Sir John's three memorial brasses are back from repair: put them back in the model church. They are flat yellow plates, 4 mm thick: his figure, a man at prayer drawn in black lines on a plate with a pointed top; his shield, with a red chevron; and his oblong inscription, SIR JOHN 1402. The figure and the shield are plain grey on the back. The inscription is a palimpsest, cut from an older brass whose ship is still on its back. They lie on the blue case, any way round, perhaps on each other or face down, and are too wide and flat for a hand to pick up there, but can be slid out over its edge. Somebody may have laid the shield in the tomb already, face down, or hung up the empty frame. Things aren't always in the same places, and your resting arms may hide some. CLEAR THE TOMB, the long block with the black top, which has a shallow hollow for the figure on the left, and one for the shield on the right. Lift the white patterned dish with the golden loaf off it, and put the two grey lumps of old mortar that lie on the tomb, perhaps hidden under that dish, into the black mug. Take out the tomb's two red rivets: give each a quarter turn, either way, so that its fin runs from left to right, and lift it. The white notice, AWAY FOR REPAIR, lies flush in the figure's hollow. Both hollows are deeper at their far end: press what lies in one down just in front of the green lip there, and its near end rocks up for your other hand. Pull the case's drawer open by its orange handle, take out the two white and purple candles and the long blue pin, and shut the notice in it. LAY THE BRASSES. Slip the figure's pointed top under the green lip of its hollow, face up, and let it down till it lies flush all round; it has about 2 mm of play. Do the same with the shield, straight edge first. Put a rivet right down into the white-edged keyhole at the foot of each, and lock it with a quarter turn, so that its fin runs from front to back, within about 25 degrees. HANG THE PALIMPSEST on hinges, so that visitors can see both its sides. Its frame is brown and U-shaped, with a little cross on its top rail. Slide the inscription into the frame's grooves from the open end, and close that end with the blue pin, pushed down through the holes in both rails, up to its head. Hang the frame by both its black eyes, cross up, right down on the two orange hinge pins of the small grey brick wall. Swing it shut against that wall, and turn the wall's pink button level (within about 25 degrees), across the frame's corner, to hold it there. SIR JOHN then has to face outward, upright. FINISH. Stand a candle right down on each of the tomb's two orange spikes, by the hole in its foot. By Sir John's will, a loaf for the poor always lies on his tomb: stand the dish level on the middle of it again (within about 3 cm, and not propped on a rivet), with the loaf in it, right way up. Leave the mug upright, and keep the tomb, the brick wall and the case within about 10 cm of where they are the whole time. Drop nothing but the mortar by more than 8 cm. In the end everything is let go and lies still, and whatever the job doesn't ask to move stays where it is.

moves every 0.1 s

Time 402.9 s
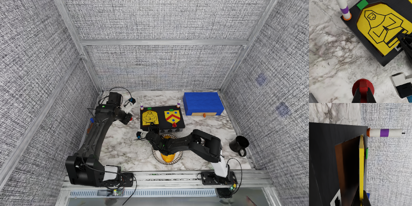C551 R495695365479526594501404527004 L463669359528587540581501441008

R499501503
R499501502
hold
hold
hold
R499500500499500500514
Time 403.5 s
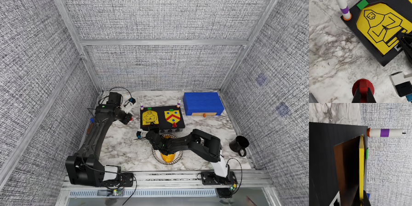C551 R495695365479526594501404527005 L463669359528587540581501441008

R499500500499500500508
R500500500500500500505
R501496500
R502494501501502502500
R502494501501502502500
